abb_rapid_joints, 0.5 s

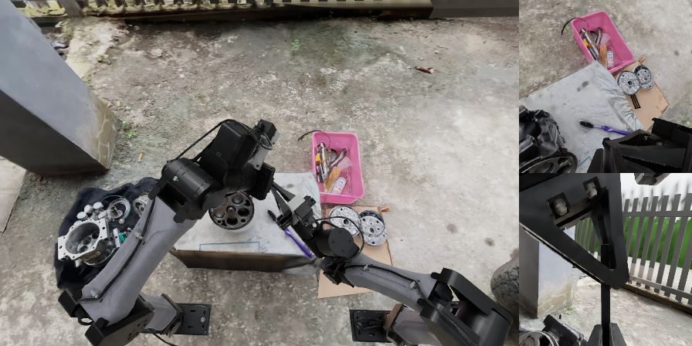R joints 51 92 38 71 7 -12, 299 28 534, 70 65 29, 64 -75 15, 7. L joints -38 94 115 -69 8 -12, 312 44 581, 43 -50 -75, -53 -82 23, 7. Camera 50 47 1106, 45 3 -89, 3 -100 -2
T_ROB_R: MoveAbsJ [50.9,91.6,38.2,71.1,7.1,-12.5], vmax, fine, tool0;
T_ROB_R: g_MoveTo 7.2;
T_ROB_L: MoveAbsJ [-37.6,94.1,114.6,-69.1,8.0,-12.4], vmax, fine, tool0;
T_ROB_L: g_MoveTo 7.2;

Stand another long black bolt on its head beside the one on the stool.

T_ROB_R: MoveAbsJ [50.9,91.6,38.2,71.1,7.0,-12.5], vmax, fine, tool0;
T_ROB_R: g_MoveTo 28.4;
T_ROB_L: MoveAbsJ [-37.7,94.0,114.5,-69.2,8.1,-11.1], vmax, fine, tool0;
T_ROB_L: g_MoveTo 0.0;
